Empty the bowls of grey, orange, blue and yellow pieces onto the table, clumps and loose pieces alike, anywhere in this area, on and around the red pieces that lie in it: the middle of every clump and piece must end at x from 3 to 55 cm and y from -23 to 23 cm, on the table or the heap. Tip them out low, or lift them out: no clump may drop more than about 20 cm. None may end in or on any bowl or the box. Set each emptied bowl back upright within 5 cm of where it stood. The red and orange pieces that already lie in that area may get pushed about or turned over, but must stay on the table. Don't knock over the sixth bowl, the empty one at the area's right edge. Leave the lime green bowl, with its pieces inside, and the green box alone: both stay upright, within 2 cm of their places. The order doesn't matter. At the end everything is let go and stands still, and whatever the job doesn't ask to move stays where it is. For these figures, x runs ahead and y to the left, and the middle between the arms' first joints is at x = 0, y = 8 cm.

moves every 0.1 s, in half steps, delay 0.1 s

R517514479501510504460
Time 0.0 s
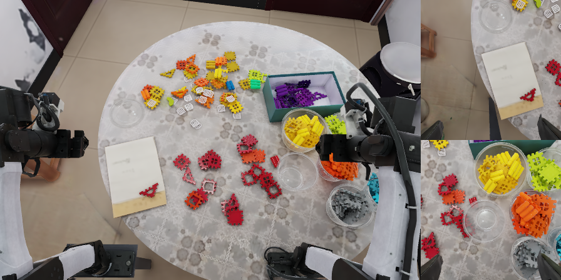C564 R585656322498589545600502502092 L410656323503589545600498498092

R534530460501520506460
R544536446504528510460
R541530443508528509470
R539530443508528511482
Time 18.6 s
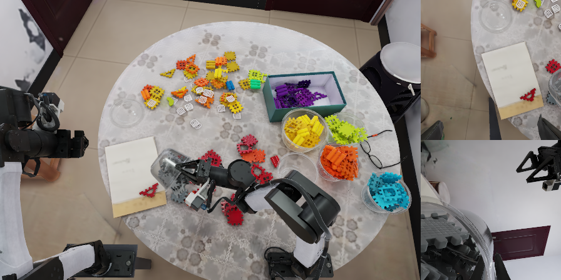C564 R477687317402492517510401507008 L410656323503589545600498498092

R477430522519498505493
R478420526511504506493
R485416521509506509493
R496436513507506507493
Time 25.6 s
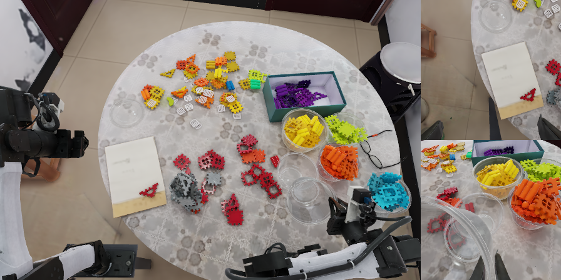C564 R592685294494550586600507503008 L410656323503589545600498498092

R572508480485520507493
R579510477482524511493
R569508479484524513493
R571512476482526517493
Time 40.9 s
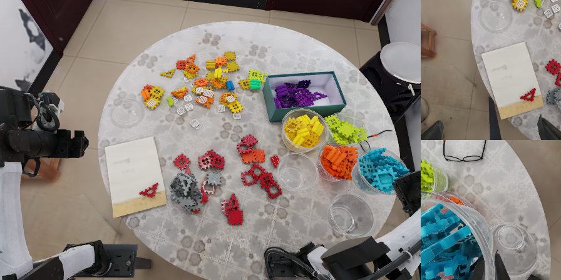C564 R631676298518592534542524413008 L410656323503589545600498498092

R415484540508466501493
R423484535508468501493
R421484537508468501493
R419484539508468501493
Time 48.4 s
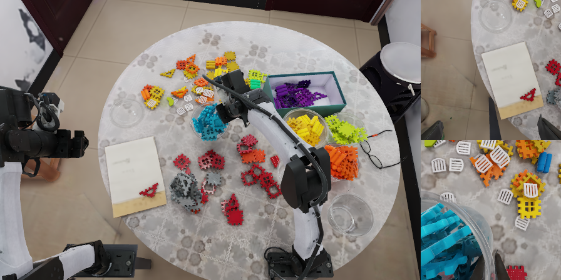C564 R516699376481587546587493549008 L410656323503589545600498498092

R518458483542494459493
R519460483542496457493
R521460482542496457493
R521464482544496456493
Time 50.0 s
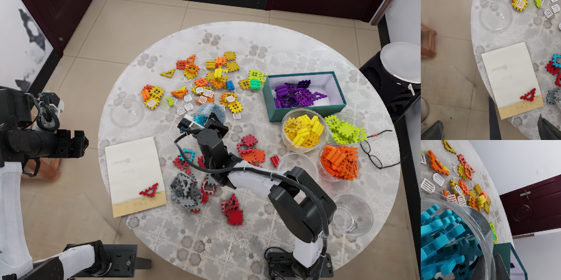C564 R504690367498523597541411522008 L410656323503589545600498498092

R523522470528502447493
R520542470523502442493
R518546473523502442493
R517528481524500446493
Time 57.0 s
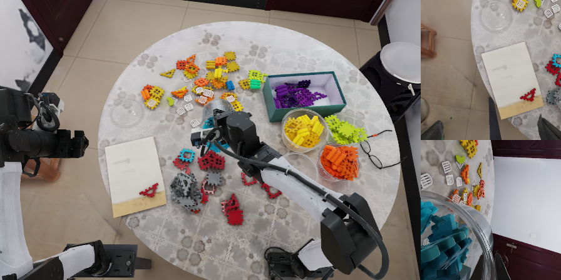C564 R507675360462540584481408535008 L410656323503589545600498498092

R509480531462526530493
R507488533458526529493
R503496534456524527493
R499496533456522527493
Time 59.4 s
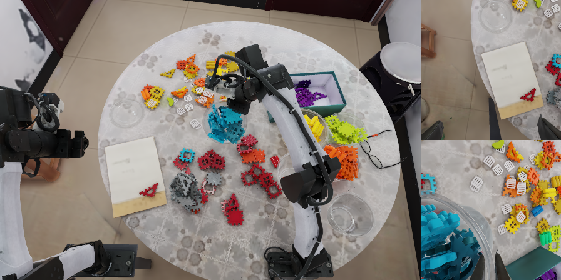C564 R517675369467588534527474593008 L410656323503589545600498498092

R498502502
hold
R500496502
hold
hold
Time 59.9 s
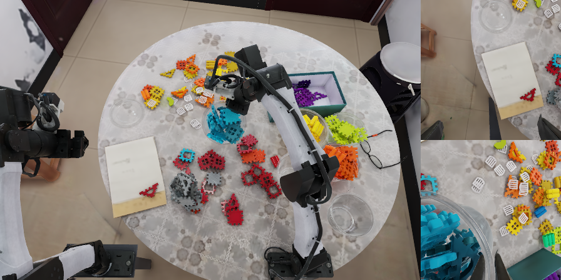C564 R517676369466588533527475593008 L410656323503589545600498498092

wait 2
R496498499505496493493
R493494497510492488493
R483494495520486476493
R477494494529482467493
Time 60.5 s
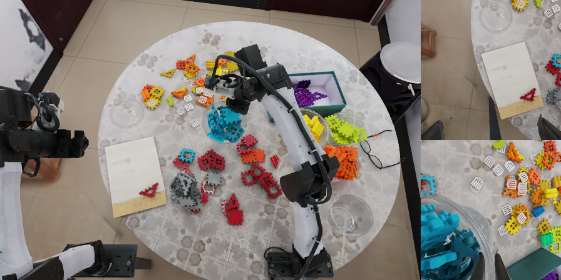C564 R517676369467588534527474593008 L410656323503589545600498498092

R469504485529480457493
R473502482531480452493
R478496491537482452493
R484498499538484449493
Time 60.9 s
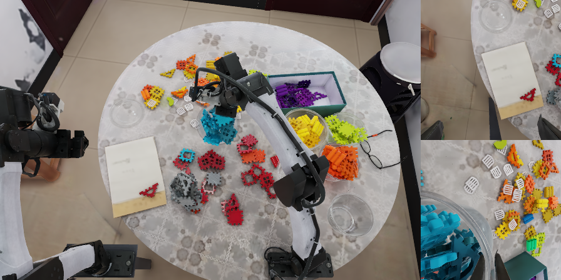C564 R509680370477587544511458590008 L410656323503589545600498498092

R486504498538486449493
R484508501540488447493
R486514500540490447493
R488516500542492447493
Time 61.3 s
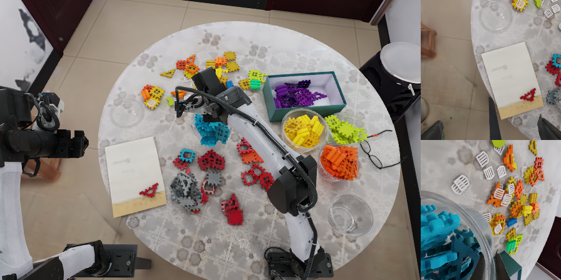C564 R502684372488582556496444583008 L410656323503589545600498498092

R492520499540494449493
R496522499540496449493
R498512500543496453493
R502510498541498455493
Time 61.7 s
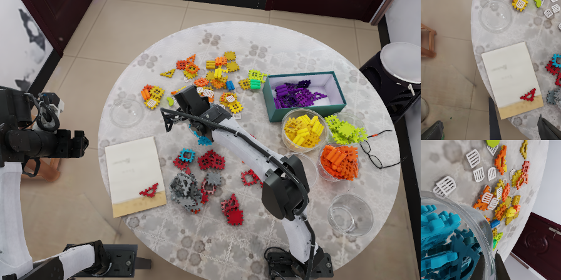C564 R494691375498568574479428566008 L410656323503589545600498498092

R507502491542498457493
R510492486542498459493
R514484475542496461493
R520474470543496465493
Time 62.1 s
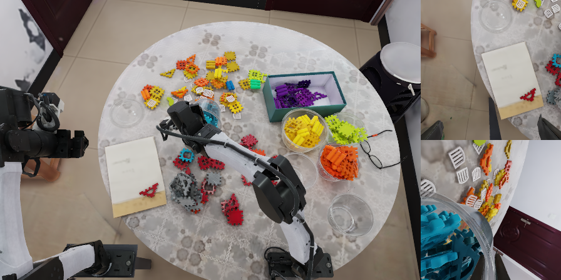C564 R490695377501549587469417547008 L410656323503589545600498498092

R526466461544494471493
R530460459545492475493
R531466454543490477493
R529476455541490479493
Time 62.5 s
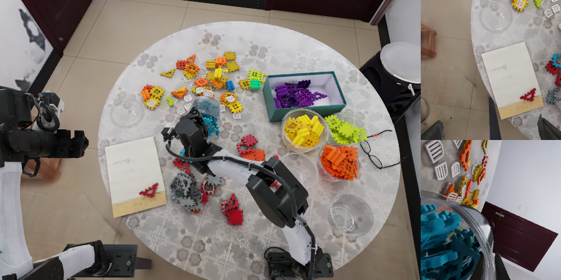C564 R490694375497527596465410524008 L410656323503589545600498498092

R528476463538486482493
R522472474536482486493
R514462496524484484493
R513456518511488482493
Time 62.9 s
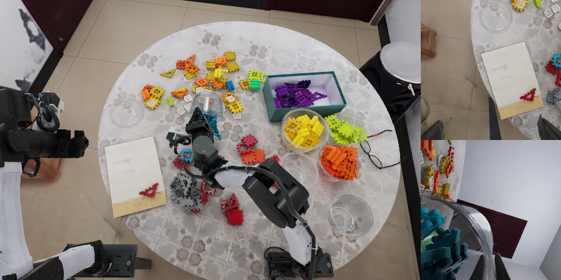C564 R492686371488498599466406494008 L410656323503589545600498498092

R515452528506494485493
R508434525507498493493
R502426512510500500493
R500434500511500502493
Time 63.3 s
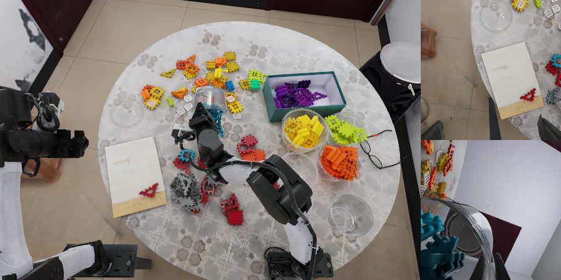C564 R494686376484499599459409493008 L410656323503589545600498498092

R505444495509502503493
R507448495506502501493
R509448494508502501493
R509444494509502503493
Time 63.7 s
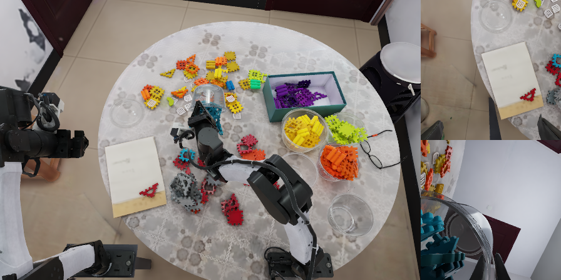C564 R493685376483499599459409492008 L410656323503589545600498498092

R509450494509504503493
R508470497505504503493
R504494499
R502504502
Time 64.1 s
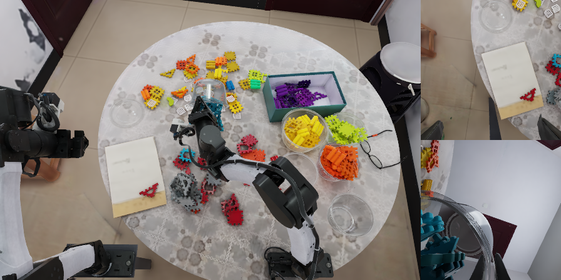C564 R494678375483495598461409489008 L410656323503589545600498498092

R502504502
R500504500
hold
R500504500
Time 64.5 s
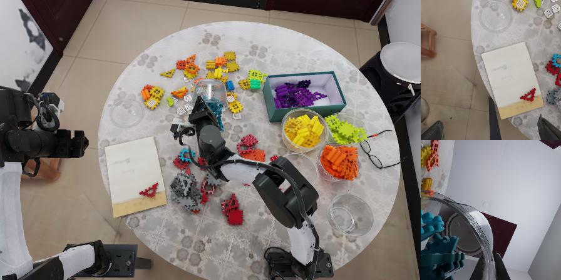C564 R494678375484495599461409489008 L410656323503589545600498498092

R498504500
R498504500
R498504500
R498506500
R498506500
R498506500
R498506500
R498506500
R498504500
R498504500
R498504500
R516518489486506500493
R535534480470512503493
R550530474463520510493
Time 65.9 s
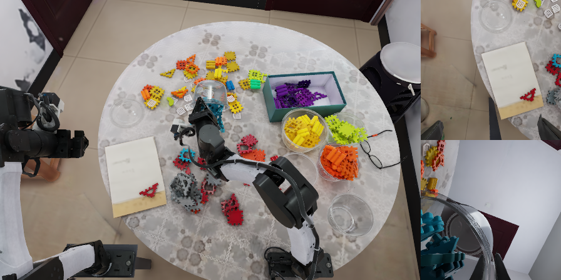C564 R495682376486502599457410495008 L410656323503589545600498498092

R561510466465528520493
R560502468467532522493
R554506471467536524493
R543498477472536525493
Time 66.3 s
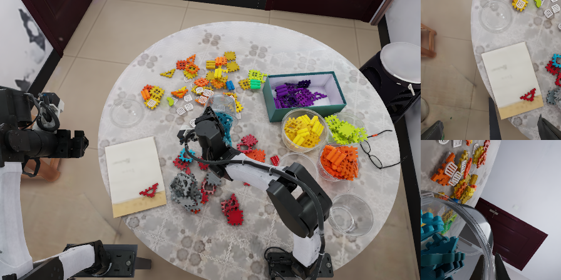C564 R503690371499528596456414525008 L410656323503589545600498498092

R536484482476538528493
R530474485478540530493
R526474488480540530493
R525480492480542530493
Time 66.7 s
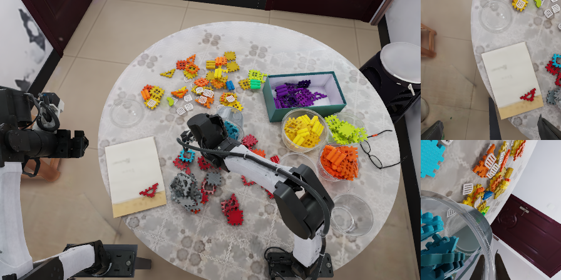C564 R509694367514550586464422551008 L410656323503589545600498498092

R525496494476542528493
R524508496474540527493
R526518498470540527493
R529516501468538529493
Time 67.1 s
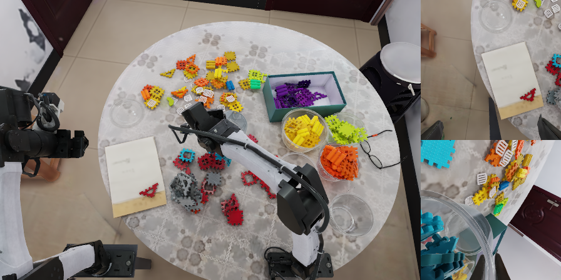C564 R513690364524565572480430569008 L410656323503589545600498498092

R527514502469538531493
R524518500467536534493
R522522498465534534493
R522528496465532536493
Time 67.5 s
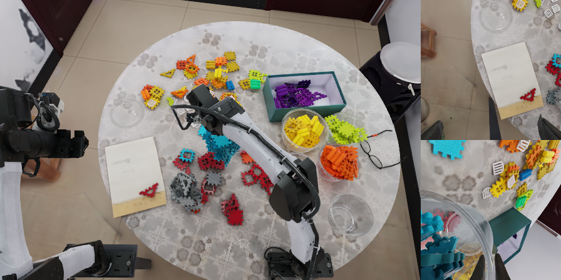C564 R519688364527580554501443582008 L410656323503589545600498498092

R521530495465532536493
R521532493464530538493
R519534493464530538493
R519538491464528540493
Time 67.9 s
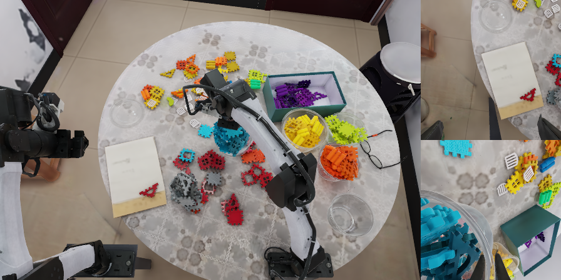C564 R523688364521590539520457588008 L410656323503589545600498498092

R516538489464526542493
R516538485463526545493
R514538484463524545493
R509540482467524544493
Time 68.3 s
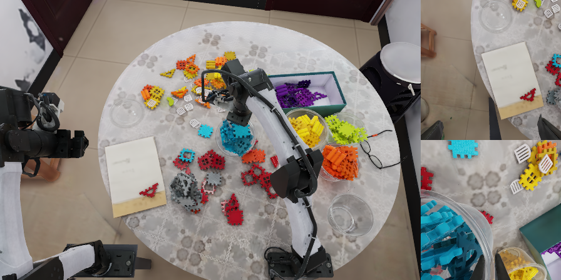C564 R529691364505598521540478589008 L410656323503589545600498498092

R505540481470520541493
R502540477472516537493
R501528471475514532493
R500514474479514532493
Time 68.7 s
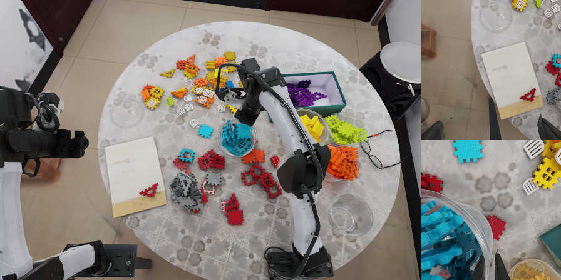C564 R532697364489599510551497586008 L410656323503589545600498498092

R502506473482514529493
R502498475485514531493
R502494475488512524493
R498490476489508518493
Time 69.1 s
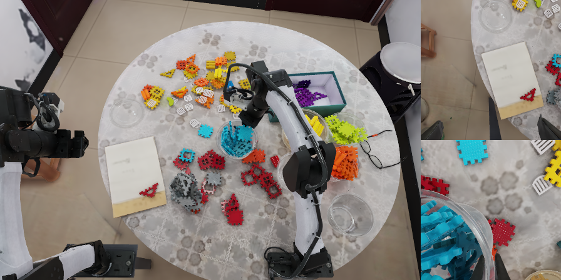C564 R533700363480598505555507583008 L410656323503589545600498498092

R495490479492506513493
R493490479494504511493
R495490481493504509493
R497490480493504509493
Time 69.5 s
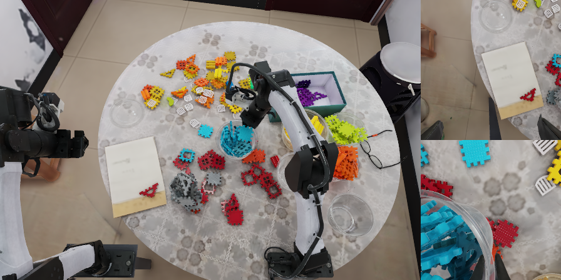C564 R533700363476597504556511582008 L410656323503589545600498498092

R499490484495504507493
R500494488497504505493
R501500494
hold
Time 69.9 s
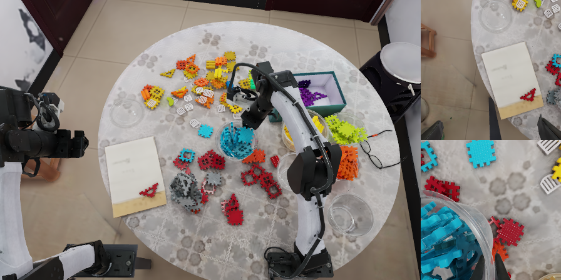C564 R533698360472596502557515581008 L410656323503589545600498498092

hold
hold
hold
R486492516510496486493
R473482531520494474493
